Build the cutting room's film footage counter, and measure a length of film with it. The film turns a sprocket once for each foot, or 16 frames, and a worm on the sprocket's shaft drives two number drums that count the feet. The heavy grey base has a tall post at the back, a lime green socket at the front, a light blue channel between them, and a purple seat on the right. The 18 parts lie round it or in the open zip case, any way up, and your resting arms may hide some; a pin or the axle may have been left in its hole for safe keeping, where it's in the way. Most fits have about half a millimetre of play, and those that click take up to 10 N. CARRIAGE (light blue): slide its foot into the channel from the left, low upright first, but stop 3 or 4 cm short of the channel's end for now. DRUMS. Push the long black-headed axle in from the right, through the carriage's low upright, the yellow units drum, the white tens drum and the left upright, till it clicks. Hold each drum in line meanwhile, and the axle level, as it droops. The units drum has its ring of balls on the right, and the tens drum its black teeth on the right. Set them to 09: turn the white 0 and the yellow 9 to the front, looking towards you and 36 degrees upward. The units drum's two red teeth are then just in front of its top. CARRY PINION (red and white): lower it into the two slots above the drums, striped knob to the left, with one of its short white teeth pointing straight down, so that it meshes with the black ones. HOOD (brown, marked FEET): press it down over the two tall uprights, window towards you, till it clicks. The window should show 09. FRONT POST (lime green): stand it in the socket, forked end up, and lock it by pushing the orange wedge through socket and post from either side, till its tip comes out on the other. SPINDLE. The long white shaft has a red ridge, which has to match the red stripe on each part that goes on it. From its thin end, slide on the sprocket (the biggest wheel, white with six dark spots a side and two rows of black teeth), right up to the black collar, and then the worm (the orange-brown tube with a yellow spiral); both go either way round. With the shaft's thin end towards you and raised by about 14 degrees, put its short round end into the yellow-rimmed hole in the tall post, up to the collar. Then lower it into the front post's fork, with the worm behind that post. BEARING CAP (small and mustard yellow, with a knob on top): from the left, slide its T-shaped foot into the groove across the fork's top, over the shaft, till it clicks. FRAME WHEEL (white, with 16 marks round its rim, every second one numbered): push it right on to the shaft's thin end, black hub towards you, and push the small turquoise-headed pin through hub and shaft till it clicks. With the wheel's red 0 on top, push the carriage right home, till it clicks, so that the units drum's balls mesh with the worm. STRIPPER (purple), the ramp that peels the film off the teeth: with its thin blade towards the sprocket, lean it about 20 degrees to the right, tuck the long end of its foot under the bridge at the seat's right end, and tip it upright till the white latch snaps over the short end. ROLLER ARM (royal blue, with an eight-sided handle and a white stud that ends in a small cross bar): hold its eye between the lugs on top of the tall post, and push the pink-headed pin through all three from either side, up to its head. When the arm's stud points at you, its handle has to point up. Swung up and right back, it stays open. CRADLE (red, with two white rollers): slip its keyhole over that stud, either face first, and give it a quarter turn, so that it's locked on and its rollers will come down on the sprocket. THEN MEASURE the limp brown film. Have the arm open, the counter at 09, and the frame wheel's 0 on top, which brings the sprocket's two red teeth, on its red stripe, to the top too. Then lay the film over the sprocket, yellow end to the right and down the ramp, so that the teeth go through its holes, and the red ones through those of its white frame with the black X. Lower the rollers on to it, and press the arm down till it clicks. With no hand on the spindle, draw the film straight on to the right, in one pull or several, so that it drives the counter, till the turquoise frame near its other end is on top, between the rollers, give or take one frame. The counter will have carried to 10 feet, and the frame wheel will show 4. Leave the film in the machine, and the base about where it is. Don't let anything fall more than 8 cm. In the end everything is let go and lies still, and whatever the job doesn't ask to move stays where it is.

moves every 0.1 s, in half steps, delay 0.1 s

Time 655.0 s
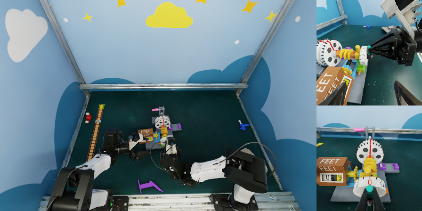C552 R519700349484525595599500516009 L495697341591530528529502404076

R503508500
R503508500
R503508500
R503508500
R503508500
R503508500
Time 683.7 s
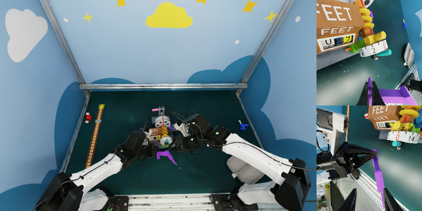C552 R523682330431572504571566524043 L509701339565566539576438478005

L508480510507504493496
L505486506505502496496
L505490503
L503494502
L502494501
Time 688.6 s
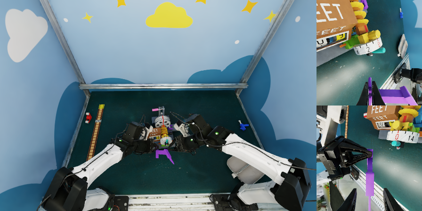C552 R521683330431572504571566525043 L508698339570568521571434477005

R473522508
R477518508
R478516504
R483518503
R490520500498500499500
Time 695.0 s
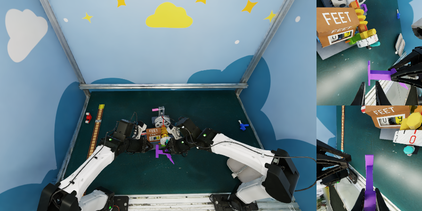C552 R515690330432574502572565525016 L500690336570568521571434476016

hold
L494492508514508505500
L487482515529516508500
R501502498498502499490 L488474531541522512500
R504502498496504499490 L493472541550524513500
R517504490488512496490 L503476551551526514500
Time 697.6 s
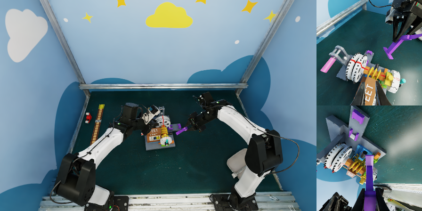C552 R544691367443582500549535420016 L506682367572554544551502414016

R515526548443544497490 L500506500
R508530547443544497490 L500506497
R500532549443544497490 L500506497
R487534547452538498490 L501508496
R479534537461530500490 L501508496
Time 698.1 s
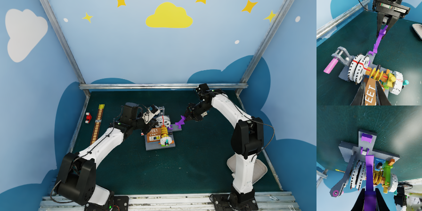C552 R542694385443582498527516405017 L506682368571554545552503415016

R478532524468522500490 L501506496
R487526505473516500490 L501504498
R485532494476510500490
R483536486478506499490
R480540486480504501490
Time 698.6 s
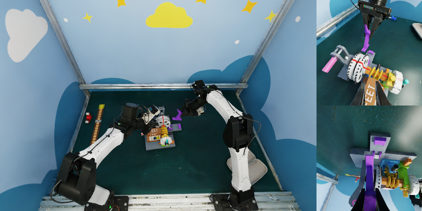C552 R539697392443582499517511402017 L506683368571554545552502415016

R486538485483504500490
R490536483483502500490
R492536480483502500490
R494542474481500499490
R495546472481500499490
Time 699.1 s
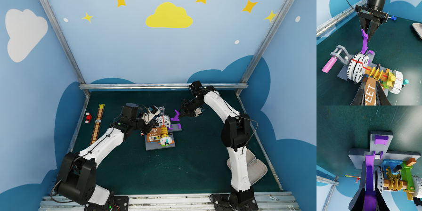C552 R537699392443582499516510402017 L506683368571554545552502415016

R496550468480500498490
R497548469480500498490
R498542472480500498490
R500538473481500499490
R500536473481500499490
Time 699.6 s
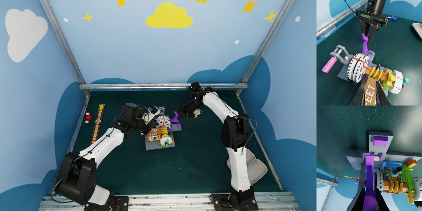C552 R536701391443582497517509402017 L506683368571554545552502415016

R501536474481500499490
R501536474481500499490
R501534474481500499490
R501532474482500497490
R501522481487500498490
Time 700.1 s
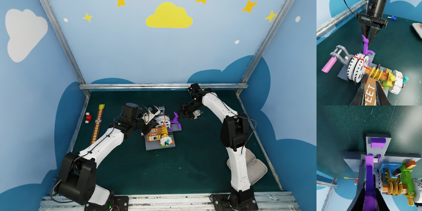C552 R536704390443582494517504401017 L506683368571554545552502415016

R500508486493500500490
R500496493
R502494497
R502490501
R500490503
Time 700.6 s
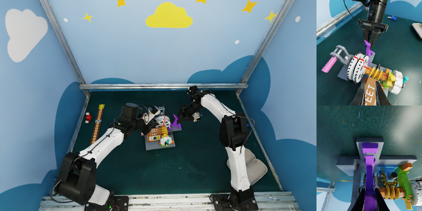C552 R536706388443582490517500401017 L506683368571554545552502415016

R500492503
R502492504
R500492503
R500492503
R500492503
R500492503
R502498504
R504504505
R505508506504502501490
R504510508
R505514503
R506512502504500498490
R512512501502500497490
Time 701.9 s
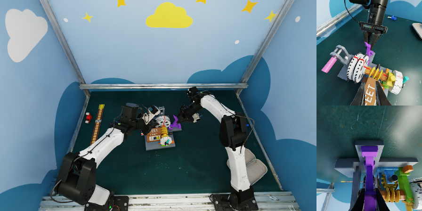C552 R536709388443582491517500401017 L506683368571554545552502415016

R518506503502500494490
R519504501501500491490
R517504500501502488490
R514504500502502487490
R513504499502502484490
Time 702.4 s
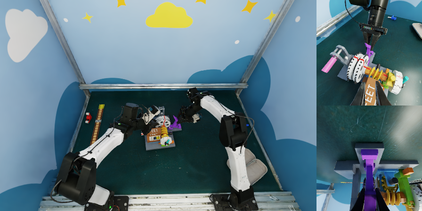C552 R536710388444582491517500401017 L506683368571554545552502415016

R513504499503502482490
R512504501504502481490
R508504499504500481490
R507504500502500480490
R506504499504500481490
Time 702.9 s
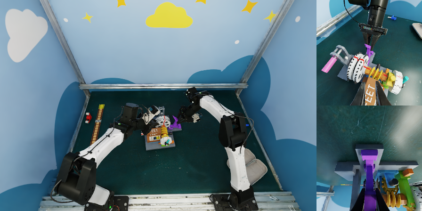C552 R536710388449585492517501401017 L506683368571554545552502415016

R502504501503500482490
R502508501502500487490
R503508502501500491490
R508510503500502493490
R508510503500502493490
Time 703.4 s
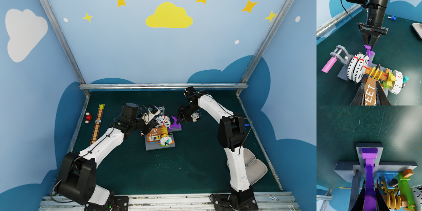C552 R536709387452588493517501401017 L506683368571554545552502415016

R508510503500502493490
R508510503500502493490
R508510503499502494490
R506508502
R506508502
R506508502
R506508502
R504508501
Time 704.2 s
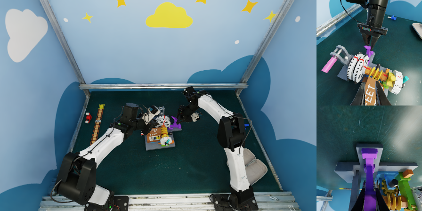C552 R535709387454588493517501401017 L506683368571554545552502415016

R503506500
R500504500
hold
hold
hold
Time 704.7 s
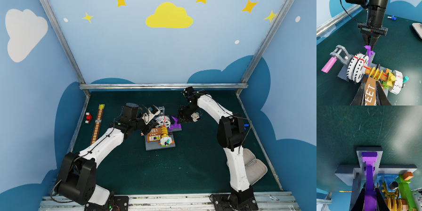C552 R536710388456590493517501401017 L506683368571555545552502415016

hold
hold
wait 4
R498502499500500497490
R501504498500500493490
R501504498501500491490
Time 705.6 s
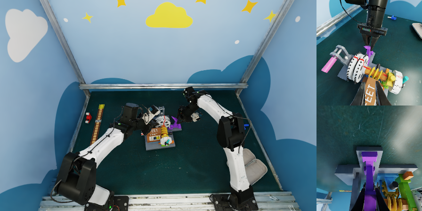C552 R536710388455589493516500401017 L506683368571555545552502414016

R501504498501500488490
R500506500503500485490
R498506499503500485490
R497506498504500483490
R498506499504500483490
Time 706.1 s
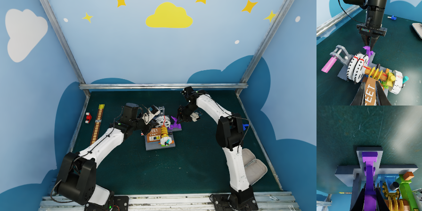C552 R536710388458591493516500401017 L506683368571555544552502414016

R498506499504500483490
R501506498504500483490
R501506498503500485490
R501506498503500485490
R498506499503500485490
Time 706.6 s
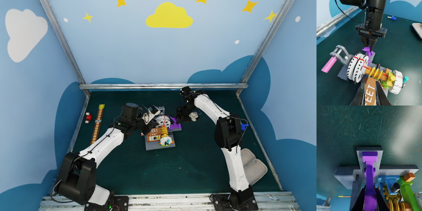C552 R535711388463593494516500401017 L506683368571555544552502414016

R497506498504498483490
R498508496504498483490
R498508496504498483490
R500510497503500485490
R498512496503500485490
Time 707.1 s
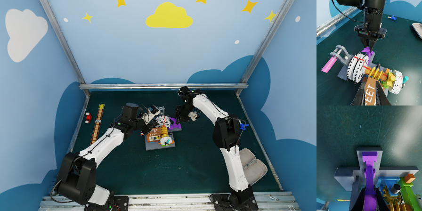C552 R535711388468595494516500401017 L506683368571555544552502414016

R498512496503500485490
R498514496503500482490
R498514496503498482490
R501516496503498482490
R498516496503498485490
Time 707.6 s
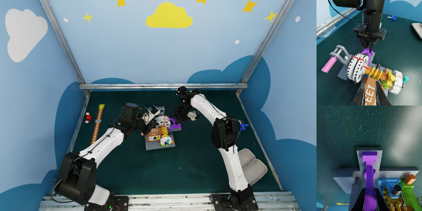C552 R534712387473596495516499401017 L506683368571555544552502414016

R497514498503498485490
R497514498502498487490
R500514497502498490490
R500512497501498491490
R500512497500500493490
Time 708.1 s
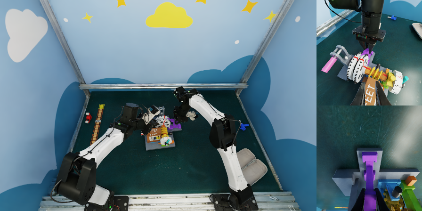C552 R534712387476597495516499401017 L506683368571555544552502414016

R500512497502500494490
R500512497502500494490
R501512498
R502512497
R502512497
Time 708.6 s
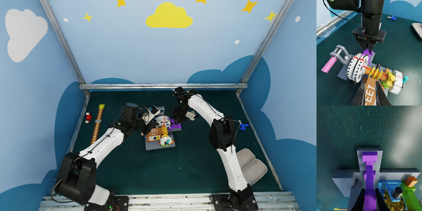C552 R533712387478597496516500401017 L506683368571555544552502414016

R502512497
R502512497
R502510497
R502510497
R501506498
R500500500500500500490
R499500502500500500514
R499500502500500500511
R499500502500500500510
R499494504
R501486506
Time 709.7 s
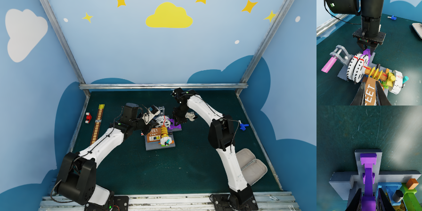C552 R533714387479598495516498401027 L506683368571555544552502414016

R501484506
R501486506
R501486506
R501486506
R500488503
R502490501
R503494500
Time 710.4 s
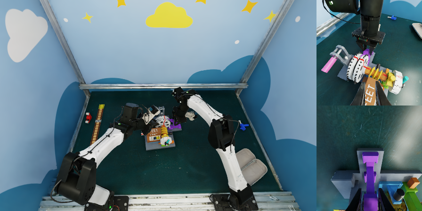C552 R533713388478597496516500401027 L506683368571555544552502414016

R503494500
R503494500
R501494498
R501494498
R500494500
R500494500
R500494500
R500494500
R500494500
R508482496
R514468490497500498500
R516460492
R516458494
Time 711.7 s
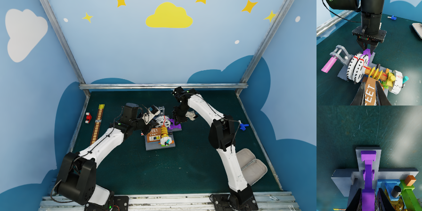C552 R533709387478598496516499401027 L506683368571555544552502414016

R513468502500500500500
R514478505
R511490505
R508498506
R508520499
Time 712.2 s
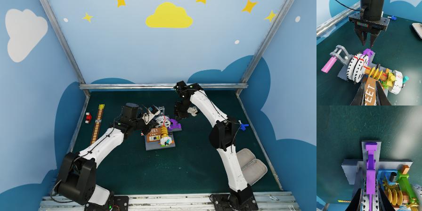C552 R534700388476597500516503401027 L506683368571555544552502414016

R508530496492498497500
R507530500
R507530500
R504528501
R503526500
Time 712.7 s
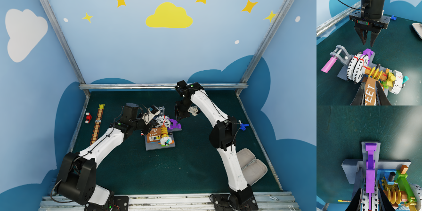C552 R535701388477597498516502401027 L506683368571555544552502414016

R498522499
R497516500
R498508503
R498500503
R498496503
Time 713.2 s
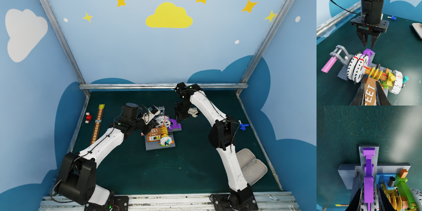C552 R535704387479598495517499401027 L506683368571555544552502414016

R498492503
R499494502
R499494502
R499494502
R500494500
R500494500
R500494500
R500494500
R500482500 L497502505498516499519
R500470500 L493506510498532499519
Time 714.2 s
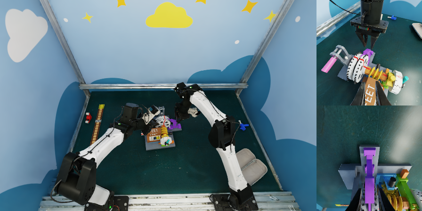C552 R535704388478598496517500401027 L507683367572555543550502414024

R501466498504496501500 L484506533498534499511
R507478493502490497500 L473506549501530498500
R519494487503476492500 L473502545501526498500
R527490490509462491500 L479500534500524497500
R531488497513456492500 L485500518500520497500
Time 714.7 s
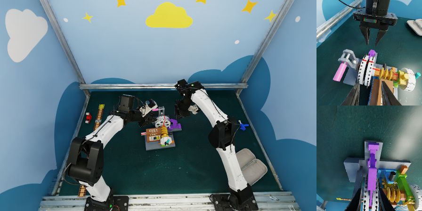C552 R535699388477597499525505403027 L503684379578554532537502407034

R536484501516456492500 L489502509500516497500
R535476505519456494500 L490506503498512499500
R533470509523456494500 L488504506497510498500
R542472510526450494500 L485504514497510498500
R552476510525446493500 L482504519497510498500
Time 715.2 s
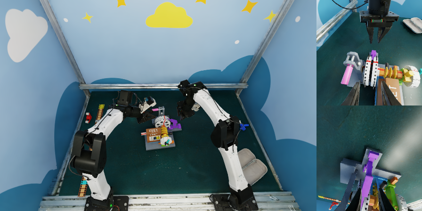C552 R541700388480598500549509414027 L502683382581553526530502405034

R564478511526444491500 L483506517497510498500
R570480512526442491500 L485506514497510498500
R572484509525440488500 L485506511497512498500
R571484511525440488500 L485504511497512498500
R572486512524438487500 L485506511497512498500
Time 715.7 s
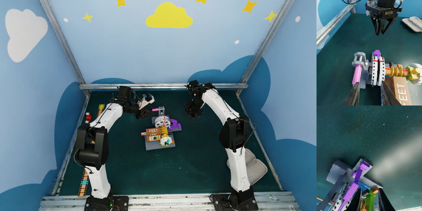C552 R554700388484599502575514435027 L500683387582552523525503403034

R574488513524438487500 L484506508494510498500
R577490513522438486500 L485506507494510498500
R577492508522438486500 L485506507494510498500
R579490509520438485500 L485506504495510497500
R579490509520436485500 L485508504493510495500
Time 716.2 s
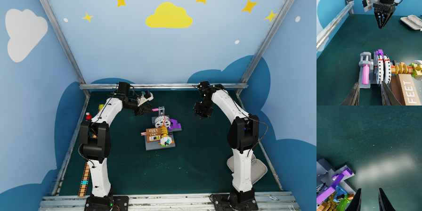C552 R569702388489599505593513465027 L499683391583552518519504402034

R578490511518436485500 L488508504495510497500
R579494509516436484500 L488504506495508497500
R579496509516436484500 L490504500495506497500
R580496505514436483500 L491504496493504495500
R581494506514436483500 L491506491493502495500
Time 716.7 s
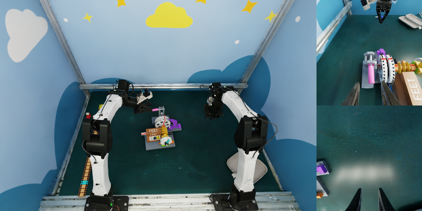C552 R586704389493599507600507500027 L498683393584552515515504401034

R580494508514436483500 L492506494493500495500
R580494508512436484500 L492506494495500497500
R579496506512436484500 L492506494494500498500
R579498506510436482500 L492508494494500498500
R578502504507436483500 L495508494
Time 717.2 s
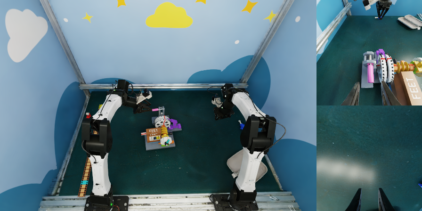C552 R603707390498599510594499534027 L497683393585551515515503401034

R577500505505436482500 L498508496
R577502505504436483500 L500506497
R575508504503438482500 L501506498
R575514504500438483500 L501504498
R575518504497438483500
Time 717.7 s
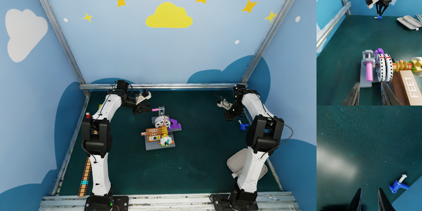C552 R619707390503599513576489564027 L497684393585551514515502401034

R575524504494438484500
R574526506493438483500
R572524509493438483500
R571520511493438483500
R569520510492438484500
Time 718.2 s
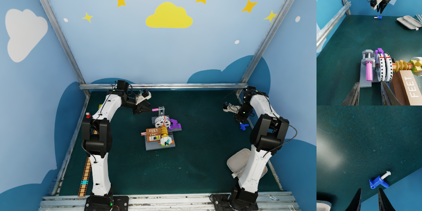C552 R634710390508599511549486586027 L497684393585551514515501401034

R569522507489438485500
R567524503489438485500
R562522502486440485500
R553520501486444488500
R538516502488456489500
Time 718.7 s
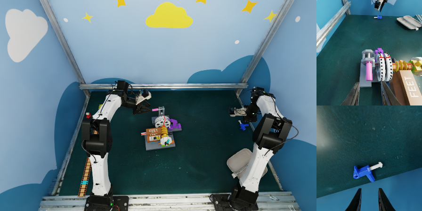C552 R648712393513598511516487598027 L497684392585551514515501401034

R528518495489466492500
R522516496489472495500
R524516500491478496500
R520516499492484497500
R517518493488480496500
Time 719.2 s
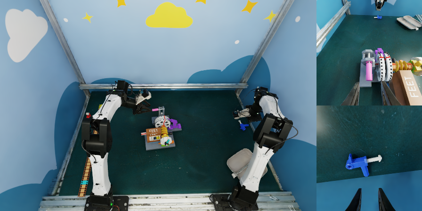C552 R653713394515598511499489599027 L497684392585551514515501401034

R514518490486472495500
R507516493486482495500
R504516491490488498500
R502514490491494499500
R500514490493496500500
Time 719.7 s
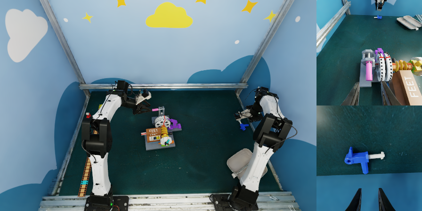C552 R655713394517598510490492599027 L497684392585551514515501401034

R500514490493498500500
R500514490493498500500
R500514490494500501500
R499512492494500501500
R497510493
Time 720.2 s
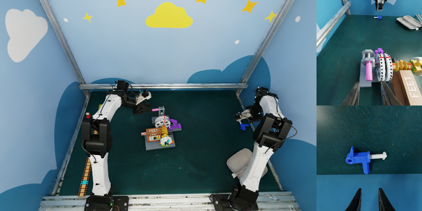C552 R655714394518598509489493599027 L497684392585551514515501401034

R497508493
R498504496
R498502496
hold
R504520501497504500500
